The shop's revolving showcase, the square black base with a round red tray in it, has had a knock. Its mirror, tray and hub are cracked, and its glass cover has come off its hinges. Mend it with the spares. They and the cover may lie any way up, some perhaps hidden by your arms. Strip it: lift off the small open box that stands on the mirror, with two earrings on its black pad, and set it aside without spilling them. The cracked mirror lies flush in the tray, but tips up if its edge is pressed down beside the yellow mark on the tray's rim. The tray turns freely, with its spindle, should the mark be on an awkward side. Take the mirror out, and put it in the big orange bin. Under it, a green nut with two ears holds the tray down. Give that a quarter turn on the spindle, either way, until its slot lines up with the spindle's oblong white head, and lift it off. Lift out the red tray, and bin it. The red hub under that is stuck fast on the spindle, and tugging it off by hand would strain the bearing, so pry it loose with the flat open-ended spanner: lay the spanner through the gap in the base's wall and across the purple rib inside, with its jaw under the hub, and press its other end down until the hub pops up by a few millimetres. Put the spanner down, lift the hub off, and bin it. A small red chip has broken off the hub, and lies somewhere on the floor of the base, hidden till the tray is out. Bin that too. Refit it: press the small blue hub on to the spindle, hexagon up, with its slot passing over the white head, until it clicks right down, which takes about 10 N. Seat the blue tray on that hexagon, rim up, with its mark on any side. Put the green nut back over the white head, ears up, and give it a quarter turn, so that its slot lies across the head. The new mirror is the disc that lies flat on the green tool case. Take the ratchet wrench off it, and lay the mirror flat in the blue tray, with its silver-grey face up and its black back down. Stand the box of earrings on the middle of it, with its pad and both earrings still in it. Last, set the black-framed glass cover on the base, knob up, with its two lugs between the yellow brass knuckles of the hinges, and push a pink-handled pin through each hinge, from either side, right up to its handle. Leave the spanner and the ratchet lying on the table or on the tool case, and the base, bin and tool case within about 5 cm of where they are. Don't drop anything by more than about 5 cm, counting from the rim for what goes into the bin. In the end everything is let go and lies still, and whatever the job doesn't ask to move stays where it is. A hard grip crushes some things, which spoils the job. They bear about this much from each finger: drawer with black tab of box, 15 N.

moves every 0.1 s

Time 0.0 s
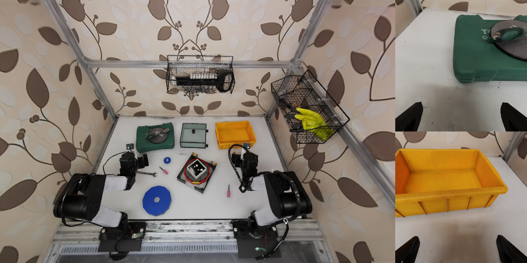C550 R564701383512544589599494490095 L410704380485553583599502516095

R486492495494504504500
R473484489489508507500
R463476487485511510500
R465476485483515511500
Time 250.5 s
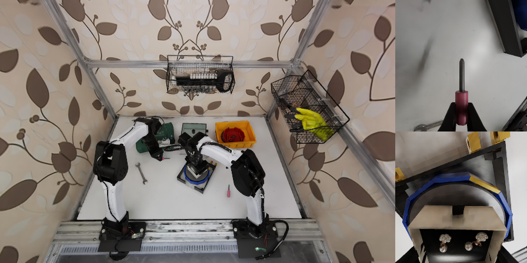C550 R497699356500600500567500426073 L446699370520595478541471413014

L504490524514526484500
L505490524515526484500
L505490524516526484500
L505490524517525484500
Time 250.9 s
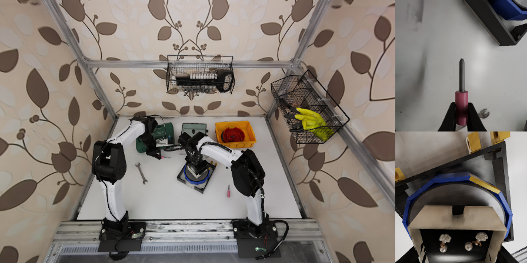C550 R497699356500600500567500426073 L446698372528594478516473405014

L505489524518525484500
L505489525519525484500
L505489526520524483500
L504489527521524483500
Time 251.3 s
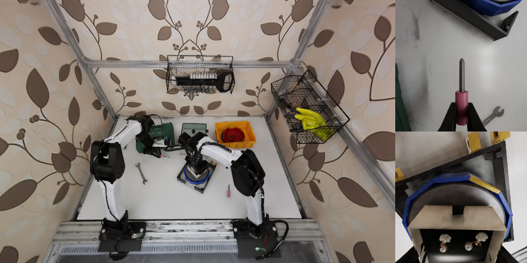C550 R497699356500600499567500426073 L445696374536591480492482402014

L504490527522524484500
L505490528523523484500
L505489528524523485500
L505489528525523485500
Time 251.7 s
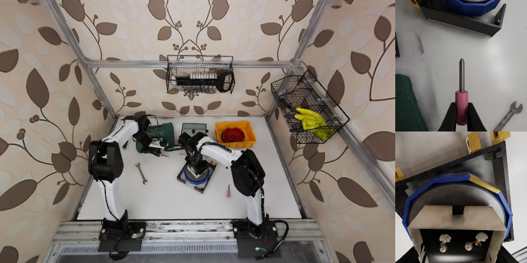C550 R497699356500600499567500426073 L445695376545588482470496405014

L505490526521517488500
L505491524517511491500
L505492521513506494500
L504493521511503496500
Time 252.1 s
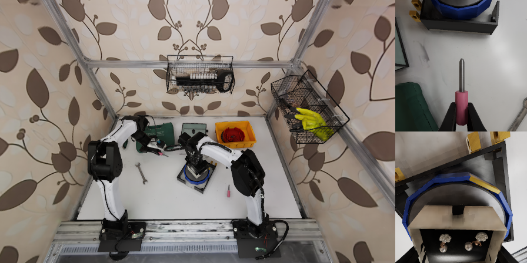C550 R497699356500600499567500426073 L445694377549586484460506409014

L504493520510501497500
L503494520510501497500
L502495517508500498500
L501496512505500499500
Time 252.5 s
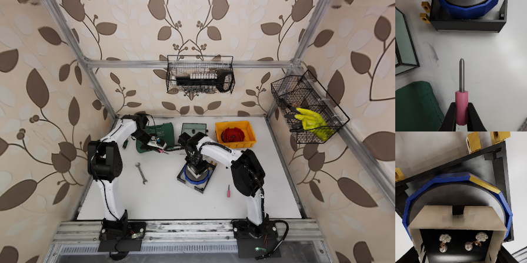C550 R497699356500600499567500426073 L446693381551586490459513410014

L501499506
L501500502
hold
hold
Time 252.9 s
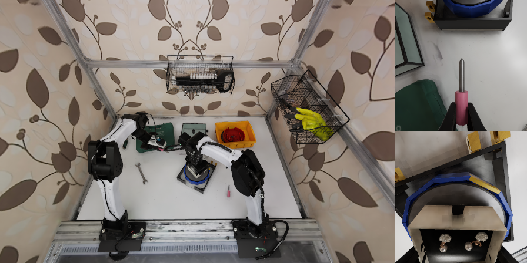C550 R497699356500600499567500426073 L446693383551586492459515410014

hold
hold
R500499500500500500519
R500499500500500500519
R500499500500500500512
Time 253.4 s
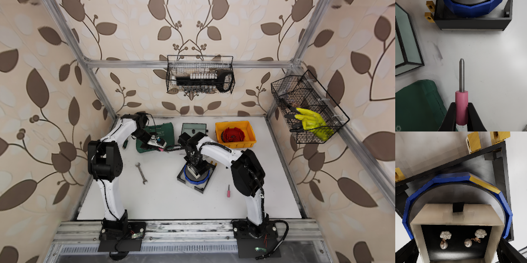C550 R497699356500600499567500426091 L446693383551586492459515410014

hold
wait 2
R500478500
R500457499
R500457514505495498495
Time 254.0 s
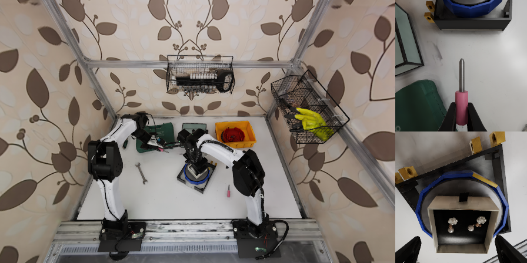C550 R495691358498600502567502426091 L446693382551586491459515410014

R502469525509490494495
R507490519506490492495
R508500525508488489495
R507500532510486488495
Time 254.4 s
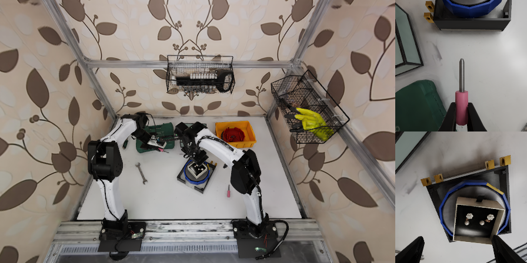C550 R494685363502600509573505431085 L446693382551586491459515410014

R504495544515483489495
R503494551518482489495
R504496552518481489495
R502498555519481489495
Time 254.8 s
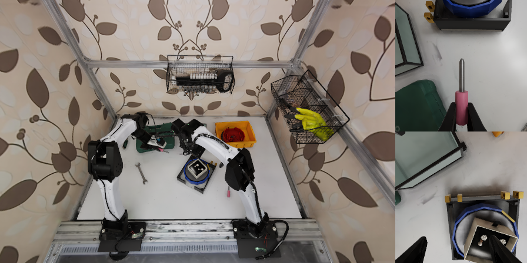C550 R493684376509596525585505448077 L446693382551586491460515410014

R501500558520481490495
R499501559521481490495
R497502560522481490495
R496504561522481490495
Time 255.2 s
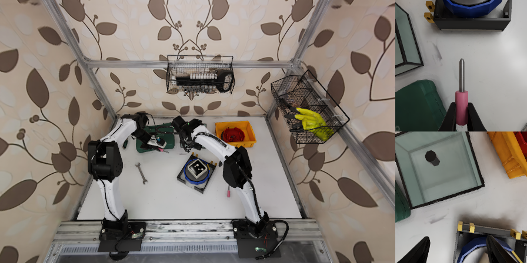C550 R493685388511591540593505464070 L446693382551586491460515410014

R497508558521482491495
R498510553519484491495
R498509547517486493495
R497504536513491496495
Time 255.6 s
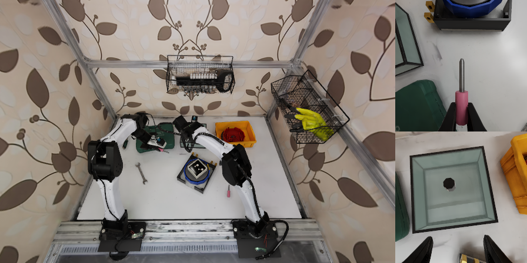C550 R492689402510582556598500482062 L446693382551586491460515410014

R497502530512492497495
R498502527510494498495
R499505526510494498495
R500505524509495498495
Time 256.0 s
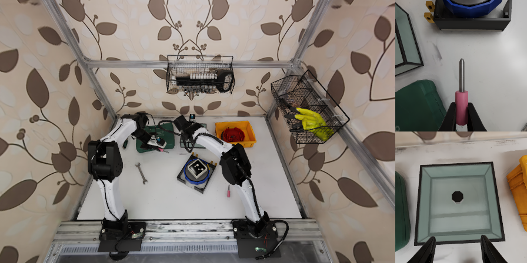C550 R491690407507578562599499489055 L446693382551586491460515410014

R501506522508496498495
R501505521507497499495
R501504520507497499495
R501505519507497499495
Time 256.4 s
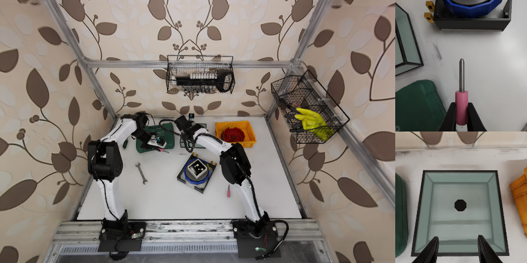C550 R490691411506575566600497494048 L446693382551586491460515410014

R502505517506498499500
R502504514505499500500
R502503511505500500500
R503502510504501501500
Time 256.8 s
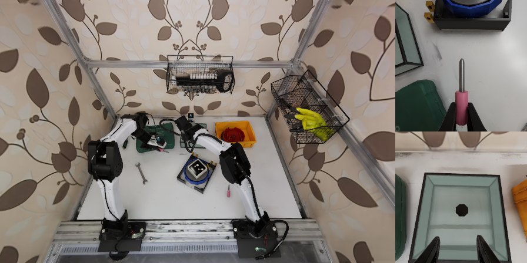C550 R490692412506574567600496496046 L446693382551586491460515410014

R503502509504501501500
R503501509504501501500
R502501507503501501500
R501500505
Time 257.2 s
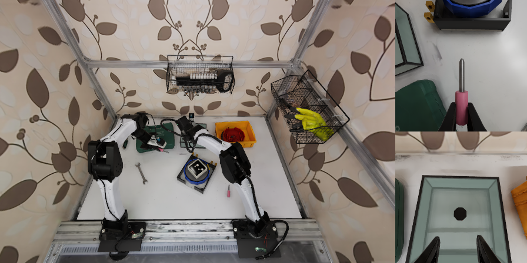C550 R491692414506572569600497495046 L446693382551586491460515410014

R500499503
hold
hold
R500502499
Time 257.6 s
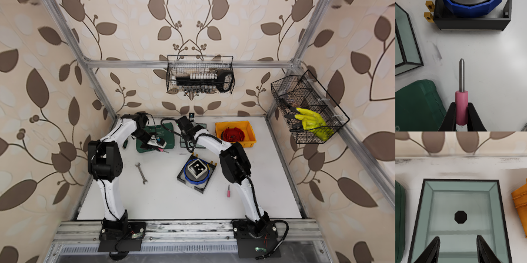C550 R490692415505571570600498495046 L446693382551586491460514410014

hold
hold
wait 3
R501506507
R501511514501500501500
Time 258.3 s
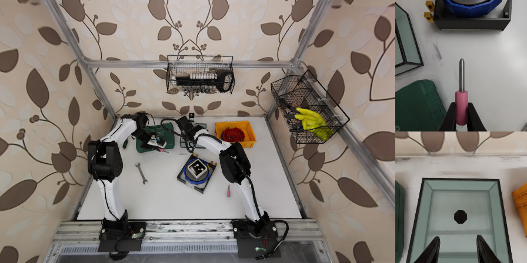C550 R491694415506572569600497495046 L446693382551586491460514410014

R501514519
R499506518502500503500
R496498517503500503500
R493492514504499504500
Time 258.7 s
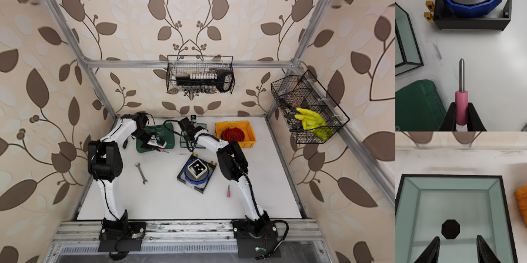C550 R494700419509573568600495492046 L446693382551586491460514410014

R493492513504499504500
R495496511502499503500
R495498510502499502500
R495498510502499502500
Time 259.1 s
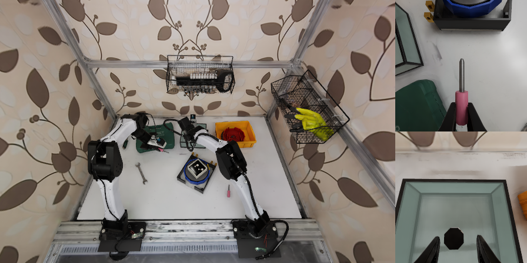C550 R493701421509572569600495493046 L446693382551586491460514410014

R496498510502499502500
R497499509
R497498507
R497498505
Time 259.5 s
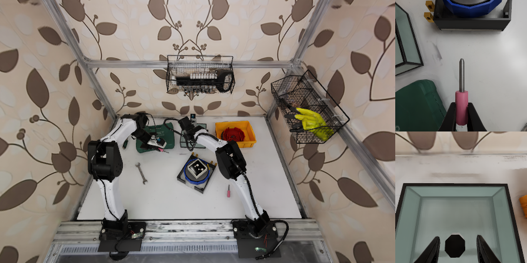C550 R493701422508571570600496492046 L446693382551586491460514410014

R497499504
R497499503
R497498503
R497499503
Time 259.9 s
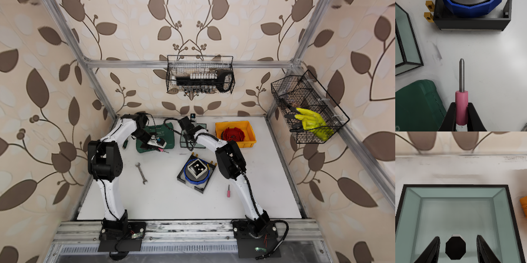C550 R492701423508571570600496493046 L446693382551586491460514410014

R498498502
R498499500
R499499499
hold
R499498499
R499498499
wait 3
R499499500500499501491
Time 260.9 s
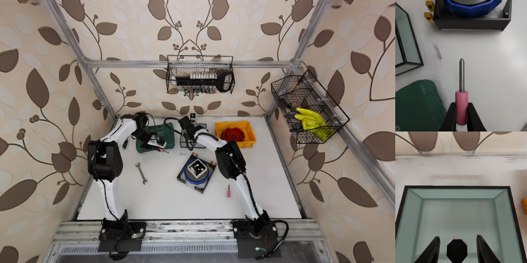C550 R492701423507571570600497493044 L446693382551586491460514410014

R500499500499500500491
R500499499500500500482
R500499499500500500482
R501499500500500500482
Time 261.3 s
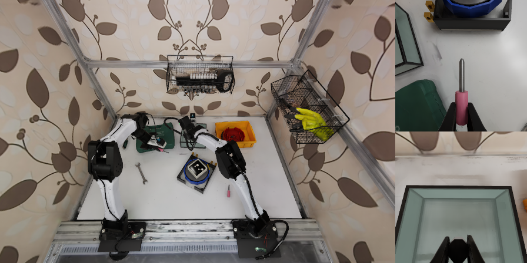C550 R492701423506571570600497494022 L446693382551586491460514410014

R502499500500501500484
R501499500500500500486
R500499499500500500491
R501499500500500500491
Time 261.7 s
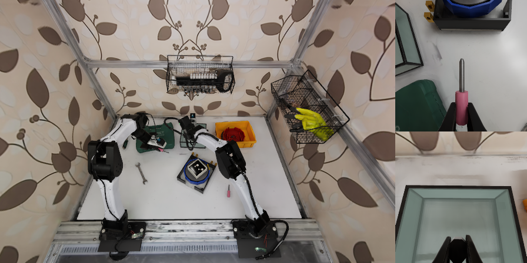C550 R492701423506571570600497494020 L446693382551586491460514410014

R501476500500500500491
R501454500
R498439487500492500490
R495431478503485501490
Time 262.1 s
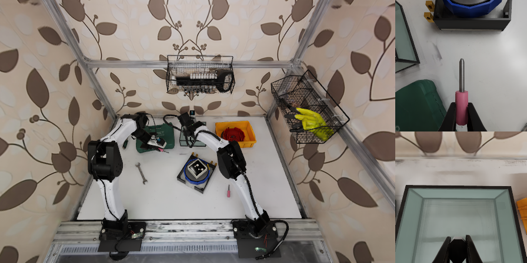C550 R492696422506574568600496496020 L446693382551586491460514410014

R496434465503478501490
R495430460505474502490
R492430460507472504490
R488434459508471505490
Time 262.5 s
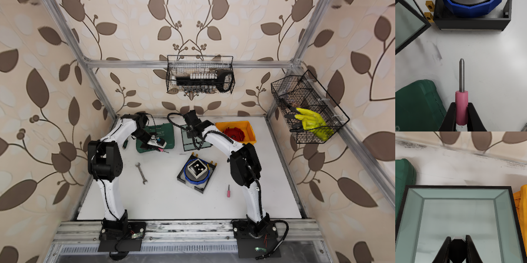C550 R494682407491577563598495520020 L446693382551586491460514410014

R486444460508472506490
R486452461508472505490
R486460469508477505490
R487464468508477505490
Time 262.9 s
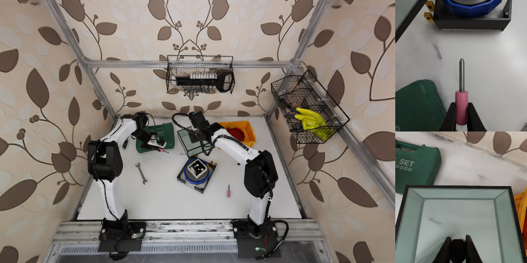C550 R494674394475578558590498543020 L446693382551586491460514410014

R488466465508477506490
R489468467508479506490
R489467465509478507490
R490468463509477507490
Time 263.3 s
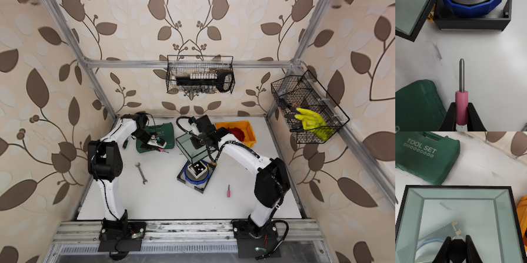C550 R495671383464578552581499558020 L446693382551586491460514410014

R491472465508479506490
R491475463508478506490
R492479461508477506490
R493484461507478506490
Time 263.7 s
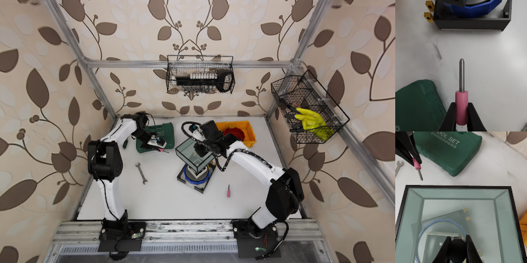C550 R497670370454577544569500572020 L446693382551586491460514410014

R493486460507478506490
R493488460507478507490
R493491460507478507490
R491498474507483507490
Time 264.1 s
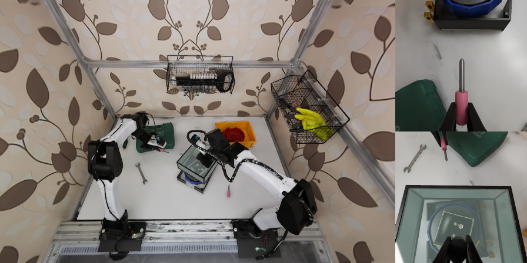C550 R499673357446577534555501583020 L446693382551586491460514410014

R488501488507488507490
R487504498507493507490
R487497503507495507490
R487494505508496507490
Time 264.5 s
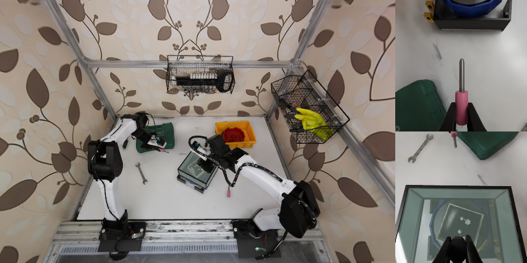C550 R499679354444577531551502586020 L446693382551586491460514410014

R486492506508496507490
R487495505507496507490
R488496504506496506490
R488496504506497506490
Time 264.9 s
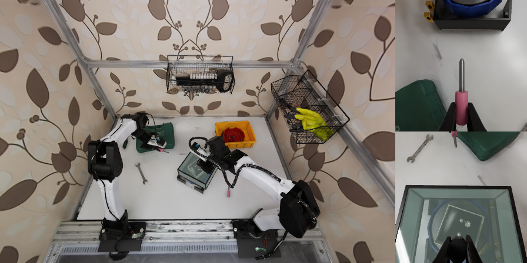C550 R499681355443576532550501586020 L446693382551586491460514410014

R488496504506497506490
R488498504506497506490
R488496504506497506490
R488493505505497506490
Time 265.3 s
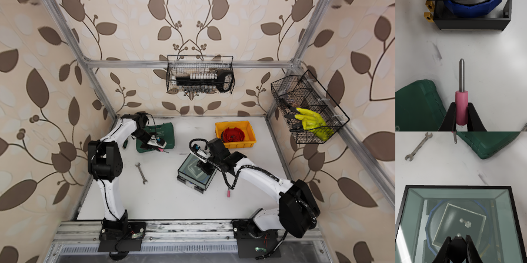C550 R499684354443576532550501586020 L446693382551586491460514410014

R488490505505497505490
R488488505505497505490
R488488504505497505490
R488488504505497505490
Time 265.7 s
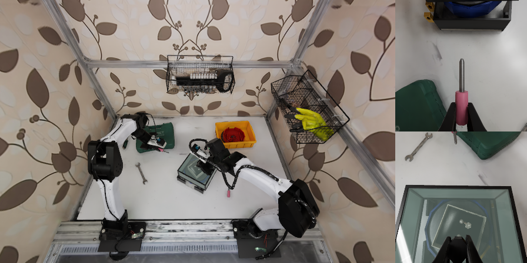C550 R498684355442575533550501587020 L446693382551586491460514410014

R489488504505497505490
R492490503504498504490
R495493503503499503490
R498496502
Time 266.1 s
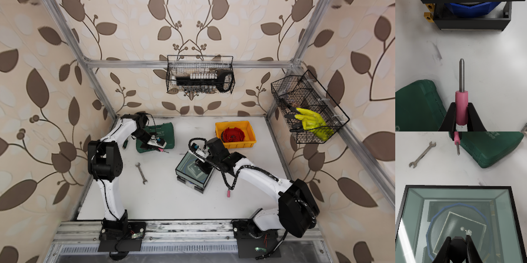C550 R496682356439572534548500588020 L446693382551586491460514410014

R499498501
hold
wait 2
R501507501
R502513503498500500490
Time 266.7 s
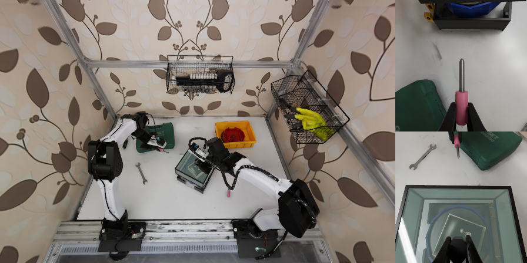C550 R496681356438571534548499588020 L446693382551586491460514410014

R500516502
R500519499
R501517498
R502513500
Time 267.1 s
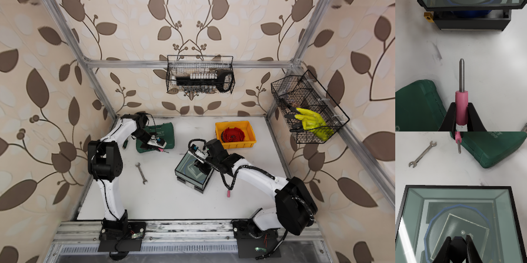C550 R495685356438571533547500588020 L446693382551586491460514410014

R501509500
R502507500
R502510500
R503514499
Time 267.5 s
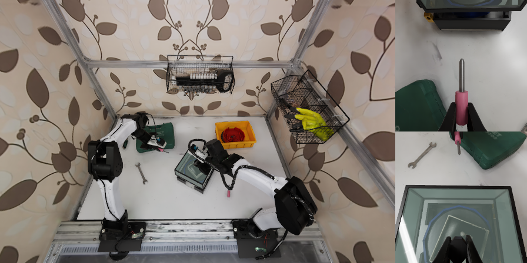C550 R495685356437570534547500588020 L446693382551586491460514410014

R503514499
R503515499
R502514500
R502512500
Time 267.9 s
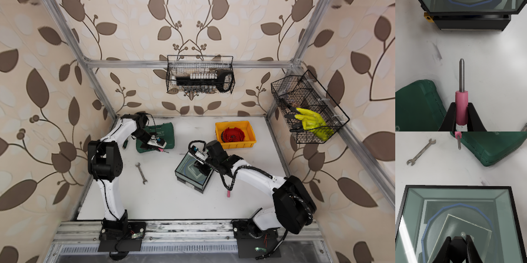C550 R495687356438571533547500588020 L446693382551586491460514410014

R502513500
R502515501
R501515500
R501512501
